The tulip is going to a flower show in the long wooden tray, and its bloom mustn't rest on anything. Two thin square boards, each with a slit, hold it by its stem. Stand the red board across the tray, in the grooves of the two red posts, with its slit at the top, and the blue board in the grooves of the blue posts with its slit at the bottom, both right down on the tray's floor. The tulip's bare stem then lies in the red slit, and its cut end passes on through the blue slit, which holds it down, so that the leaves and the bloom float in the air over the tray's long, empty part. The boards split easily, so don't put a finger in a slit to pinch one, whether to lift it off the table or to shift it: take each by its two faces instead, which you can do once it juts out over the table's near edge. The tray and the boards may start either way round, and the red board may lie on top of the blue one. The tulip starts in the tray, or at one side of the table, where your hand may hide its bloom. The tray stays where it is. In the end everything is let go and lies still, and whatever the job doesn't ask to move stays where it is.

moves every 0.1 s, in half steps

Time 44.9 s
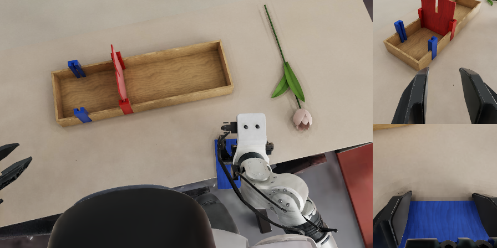C573 R528670295496577564600502505065e555643232 L429640279563539568574498432031e418612207

R504518487492498497500
R504518487492498497500
R502516486492498497500
R502516486492498497500
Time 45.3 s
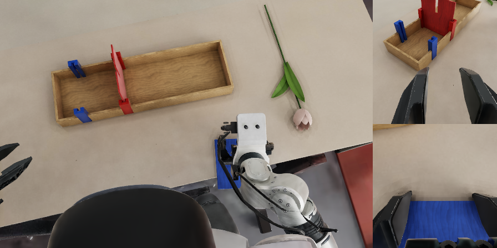C573 R528670295495577564600502505065e556642233 L429640279563539568574498432031e418612207

R504518487492498497500
R509482506493496507500
R512446522493492519500
R514442513494494534492
R513450498498500544492
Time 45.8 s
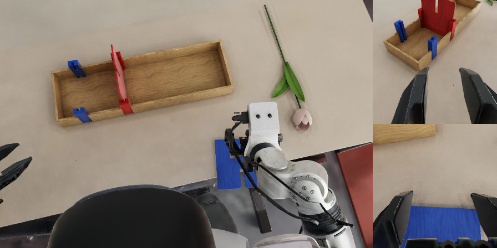C573 R530664296484578560599513510061e559640235 L429640279563539568574498432031e418612207

R511470482500506549488
R513470482502506545492
R514474480504508545490
R512474478504508545493
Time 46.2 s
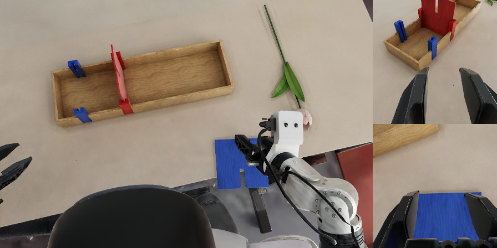C573 R531661291465572560592540507047e560637225 L429640279563539568574498432031e418612207

R512480476504508545492e492484440
R517482474505508543495e490482441
R517484474505510543494
R517484472503512543500
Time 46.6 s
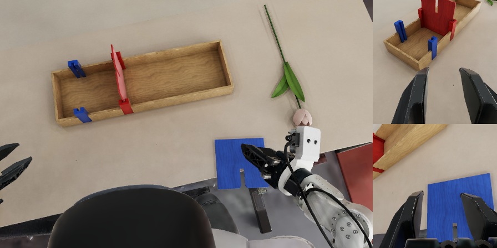C573 R532658286448559562577564504039e557635215 L429640279563539568574498432031e418612207

R516488466503512543500
R515490462501510541500
R515492460501510541500
R513494458501510541500
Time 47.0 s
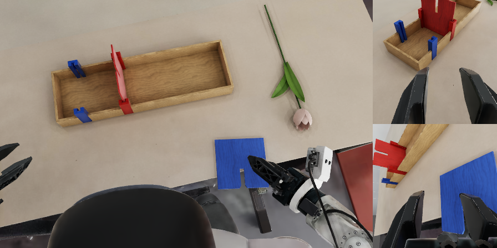C573 R532657279438543565557582501038e553633208 L429640279563539568574498432031e418612207

R513496458501510543500
R514498456501510543500
R514498454501510543500
R512498451499510542500
